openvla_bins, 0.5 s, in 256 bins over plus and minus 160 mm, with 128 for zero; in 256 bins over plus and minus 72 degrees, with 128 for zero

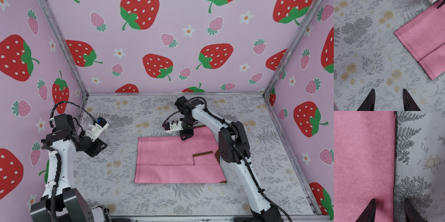R 87 132 1043, -15 63 76, -2 -77 64, 40. L -276 138 823, 33 16 93, 82 44 -37, 39. Camera 909, 0 -63 -77

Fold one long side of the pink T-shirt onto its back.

128 126 124 127 128 128 0 128 128 128 128 128 128 108
